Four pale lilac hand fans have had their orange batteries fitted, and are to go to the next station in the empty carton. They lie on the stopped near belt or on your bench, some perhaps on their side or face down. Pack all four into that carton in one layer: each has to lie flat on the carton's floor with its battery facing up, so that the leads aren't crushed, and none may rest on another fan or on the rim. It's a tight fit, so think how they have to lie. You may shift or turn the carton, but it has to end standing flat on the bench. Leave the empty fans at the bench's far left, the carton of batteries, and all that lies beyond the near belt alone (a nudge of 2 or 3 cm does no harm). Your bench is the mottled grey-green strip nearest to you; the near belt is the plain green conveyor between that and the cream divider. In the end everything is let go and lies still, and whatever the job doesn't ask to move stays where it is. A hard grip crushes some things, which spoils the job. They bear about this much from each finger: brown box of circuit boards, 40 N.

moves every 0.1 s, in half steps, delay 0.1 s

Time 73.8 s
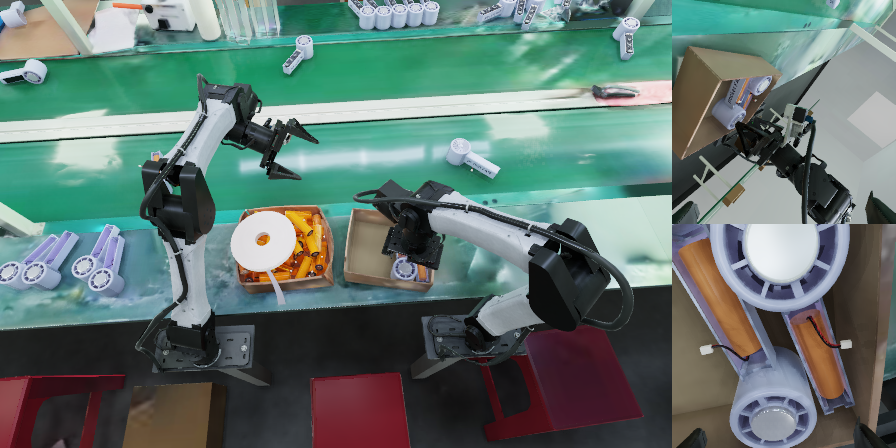C562 R539702334506600500594494466079 L481672383589541481545425549091

R498444553505482509500
R506460569506474508500
R508474566503470505500
R511484566502466501500
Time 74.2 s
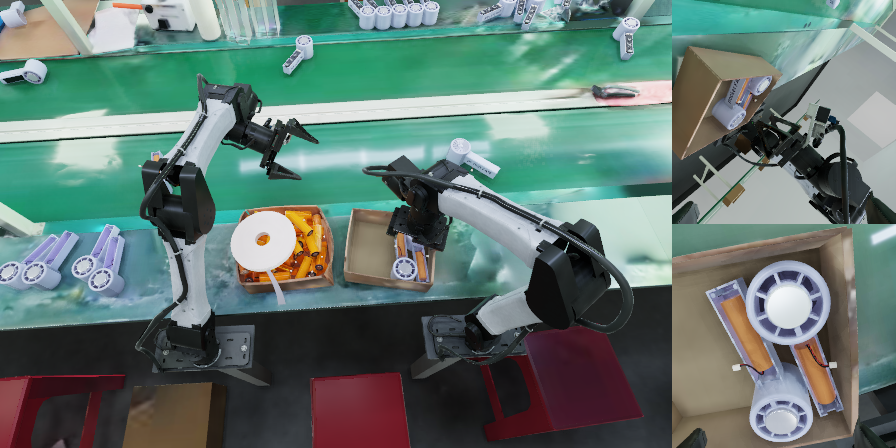C562 R542697344505600504595497468079 L481672383589541481545425549091

R512486571505464504500
R512488580506464505500
R501488552503470505500
R503490554503468505510
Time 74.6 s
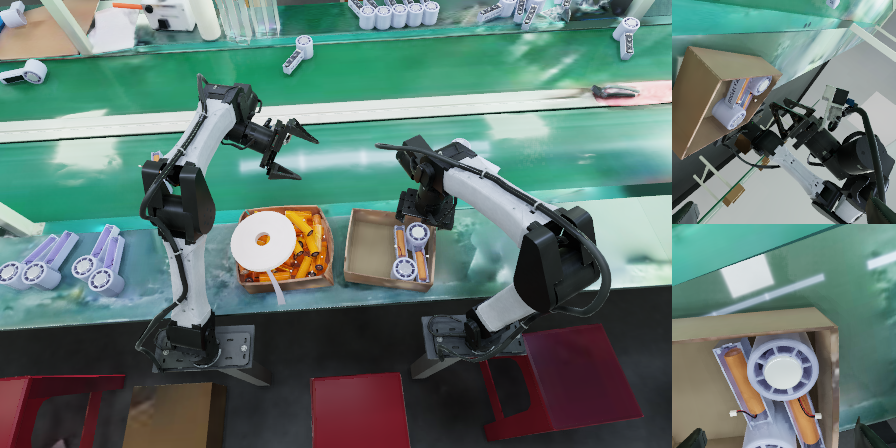C562 R547697355505600507597497477079 L481672383589541481545425549091

R506492562505468507510
R514492578506468508500
R502492551504472508500
R504492552504470508500
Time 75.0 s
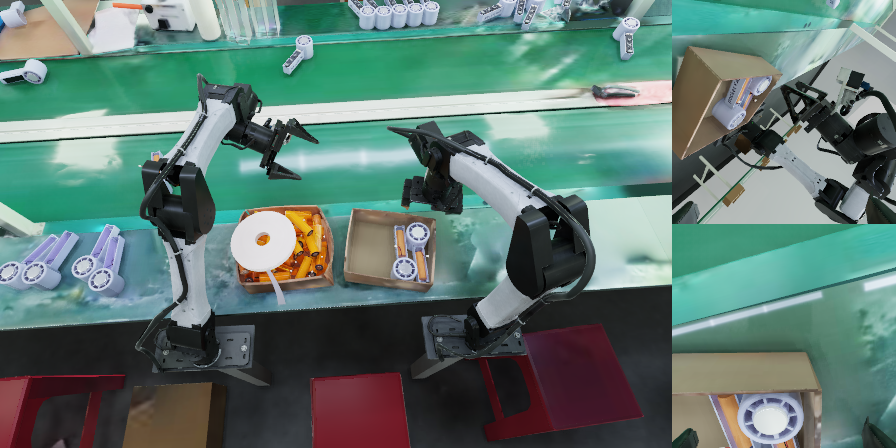C562 R552698365504599511599498484088 L481672383589541481545425549091

R508492560507468511500
R515494577508468512500
R501494550504472511500
R498494550506470512500
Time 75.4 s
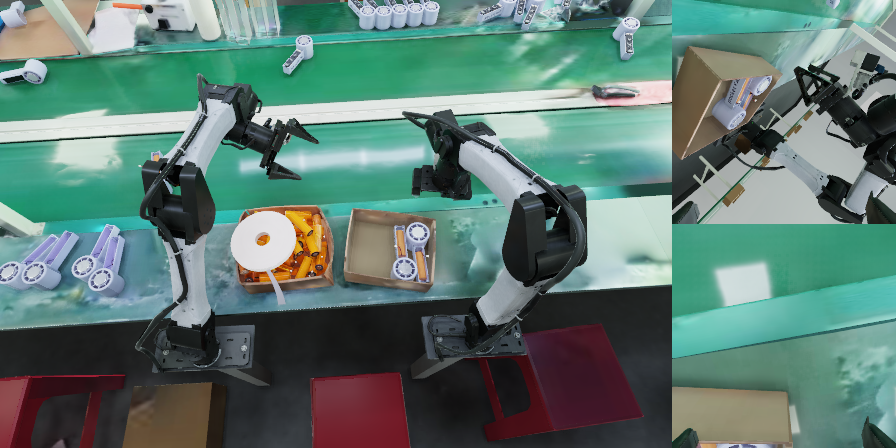C562 R559699375504599515600498491088 L481672383589541481545425549091

R503494559508468512500
R515494577511468512500
R501494552507470511500
R500494551508468512500
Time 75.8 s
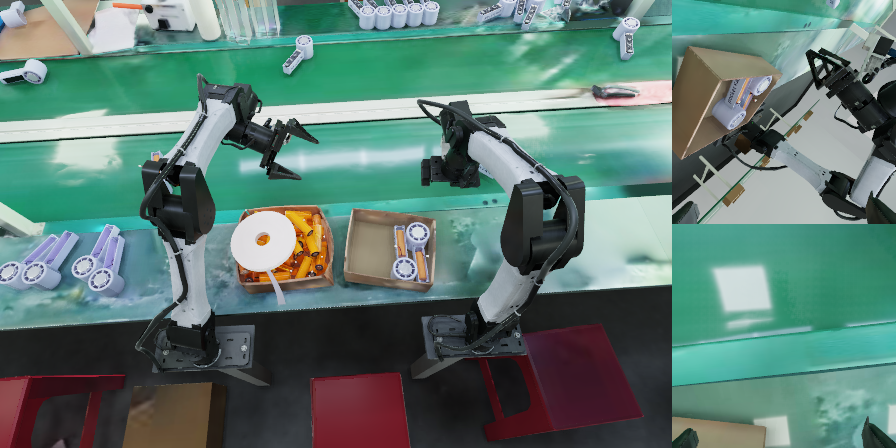C562 R565700384502598520600498498088 L481672383589541481545425549091

R505492561510468513500
R518494576514468514500
R503494554510472513500
R501494550511468512500
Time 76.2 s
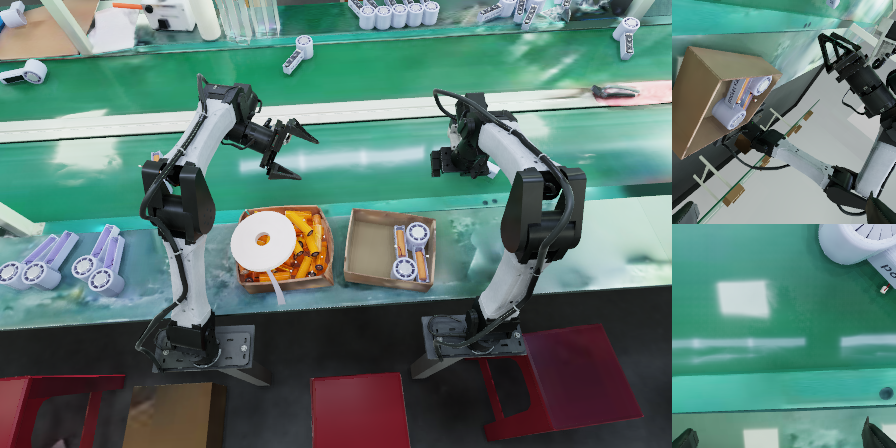C562 R572701393500597525600499505088 L481672383589541481545425549091

R505492561514466511500
R518492576518466512500
R504494555512470510500
R503494554514468511500
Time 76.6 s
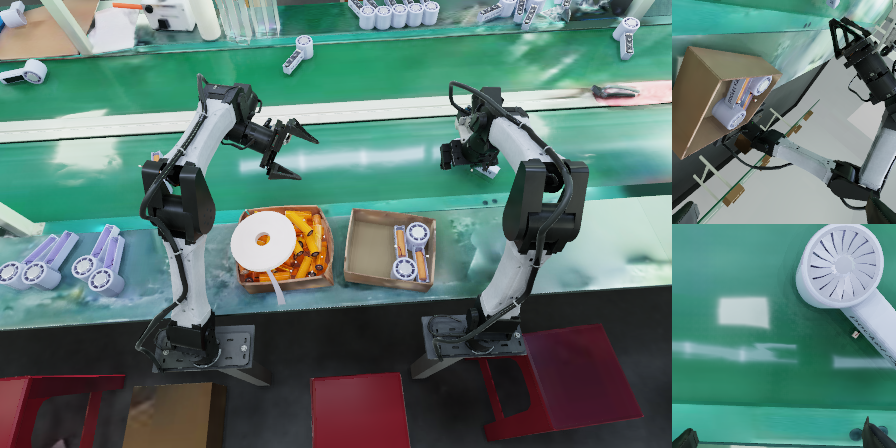C562 R579703401497595531599499512088 L481672383589541481545425549091

R502492561520466511500
R508492569520468511500
R504494555515470510500
R491496549514470511500
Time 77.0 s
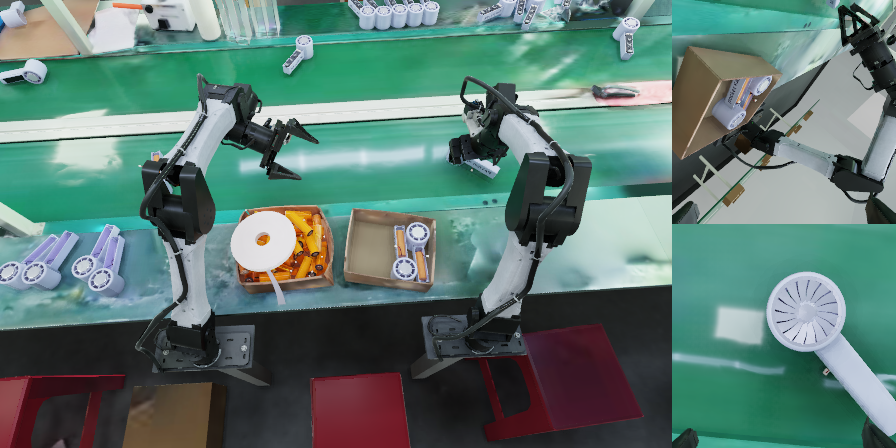C562 R586704409494593538598498519088 L481672383589541481545425549091

R483496546514472511500
R480496543512474510500
R478496536511478512500
R478494534510478510500
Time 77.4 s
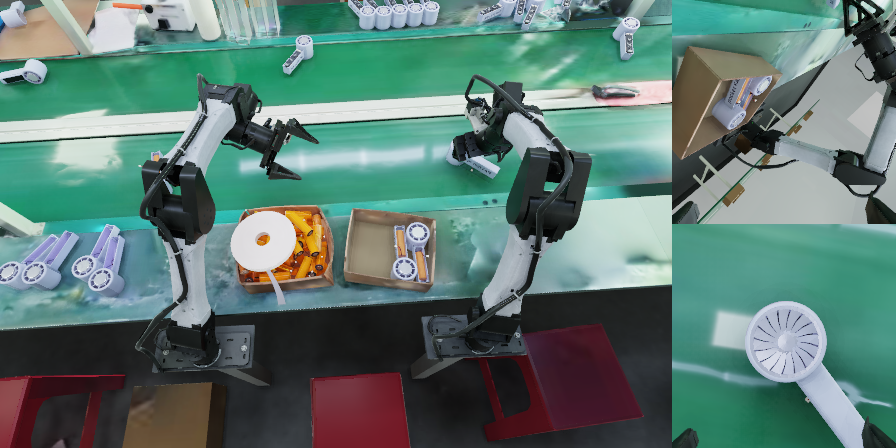C562 R588705414492591541597497525088 L481672383589541481545425549091

R476492532510480510500
R476492532510480510500
R476494532510482510500
R478494531510482510500
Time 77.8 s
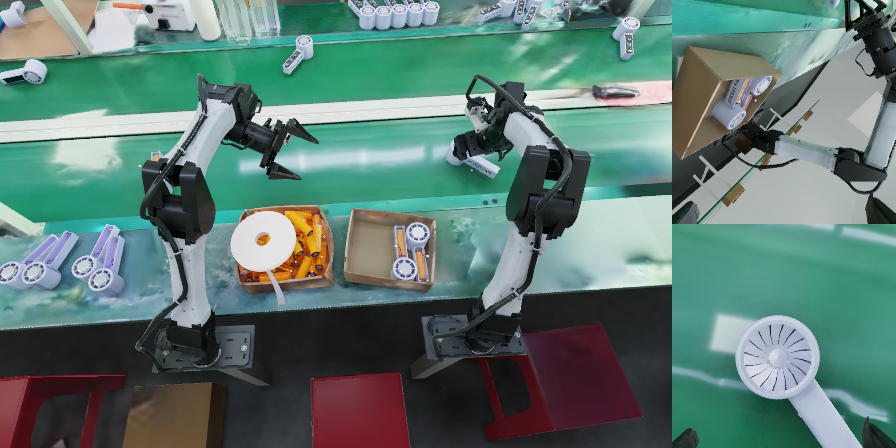C562 R589706416491590543596497527088 L481672383589541481545425549091

R475492524507482511500
R474488520507484511500
R470486517507484511500
R470486517507484511500
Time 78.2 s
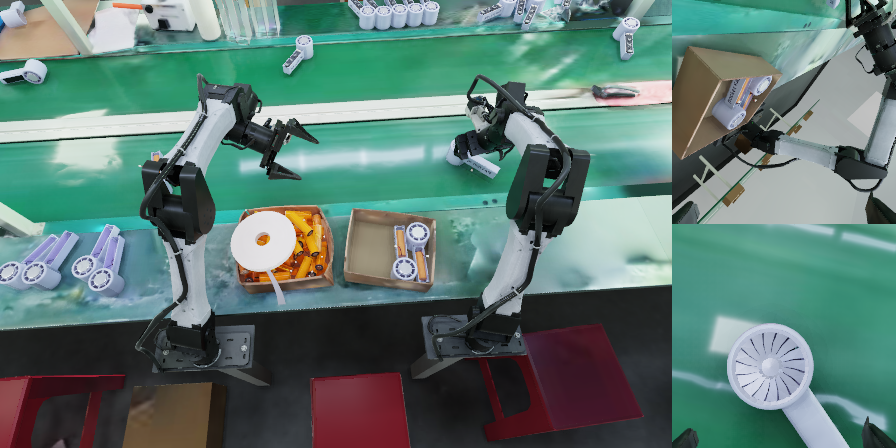C562 R589707417490589544596497528088 L481672383589541481545425549091

R470486517505484509500
R472486516505486509500
R473490511504488508500
R476496504501490508500
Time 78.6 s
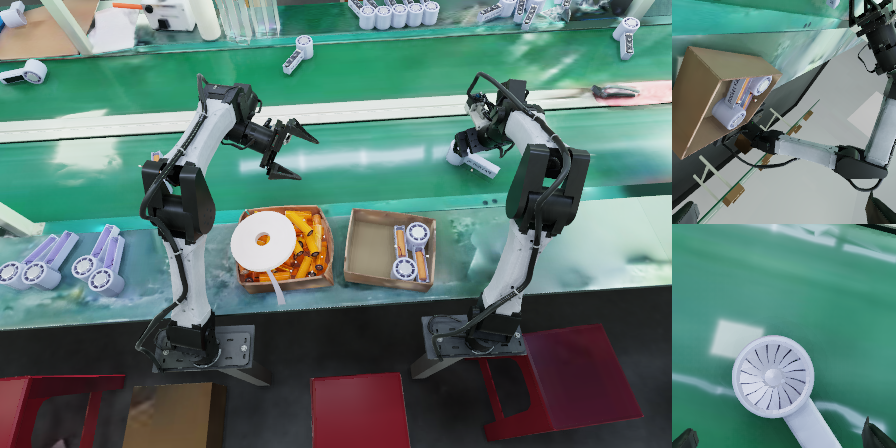C562 R588705419487588546595498531088 L481672383589541481545425549091

R483500502501494506500
R490502500
R496502499
hold
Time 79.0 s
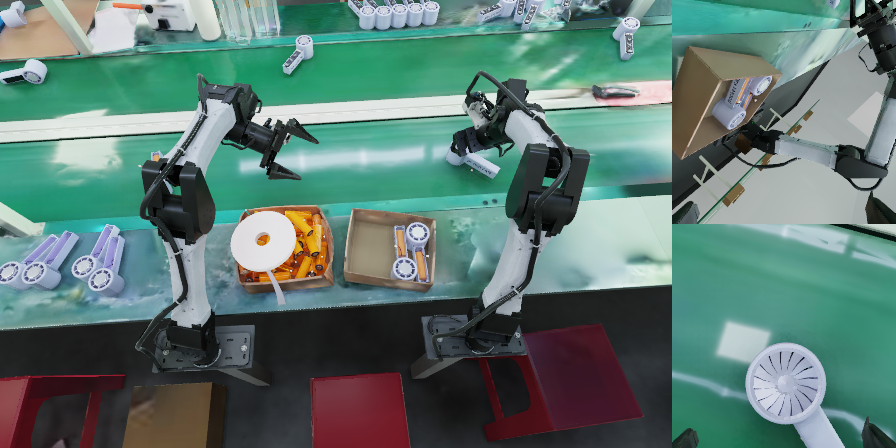C562 R587705420483587546594500533088 L481672383589541481545425549091

hold
hold
R498520506498498499500
R497536513
R497536513
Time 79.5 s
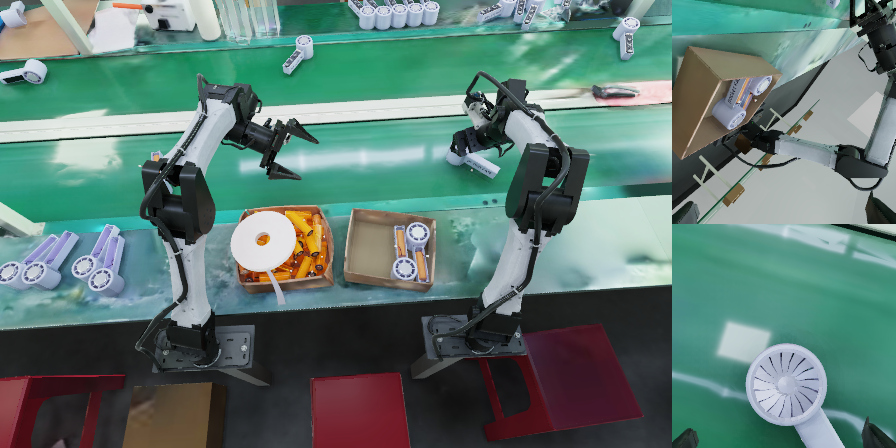C562 R587707420483587546594501534088 L481672383589541481545425549091

R494532513
R493522515
R492522516
R491520514502498501500
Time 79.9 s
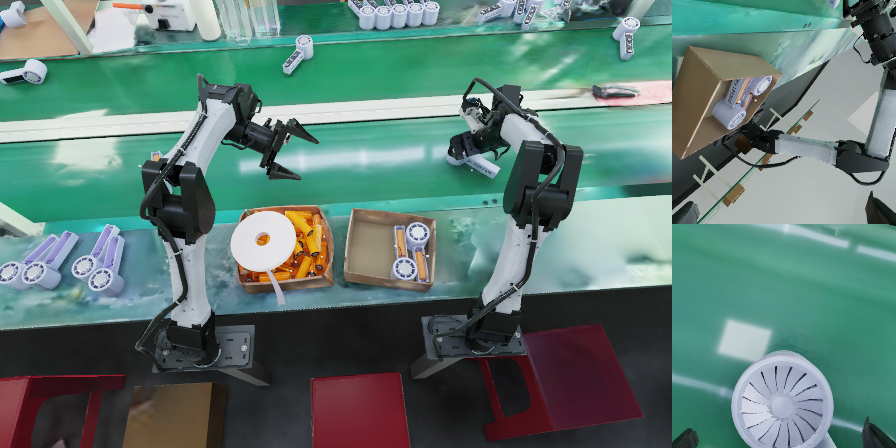C562 R586713422483588545594501534088 L481672383589541481545425549091

R493516512
R494512513
R493510515
R492510516
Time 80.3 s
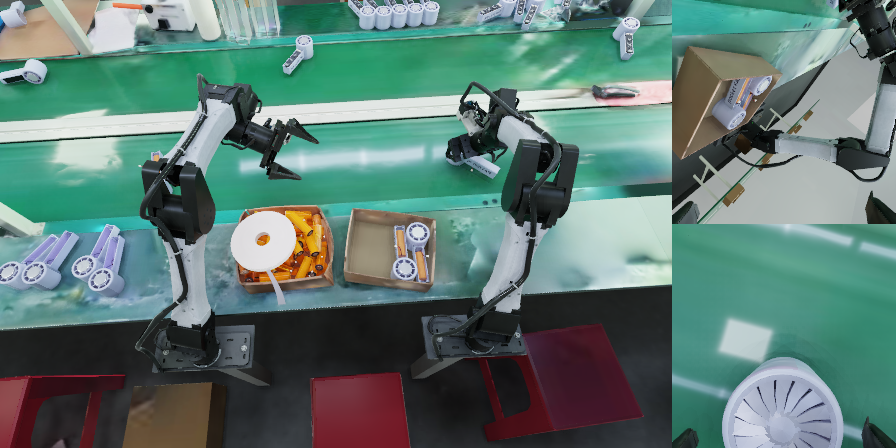C562 R586716423482588544594502534088 L481672383589541481545425549091

R491506514
R491502514
R493498512
R494496511
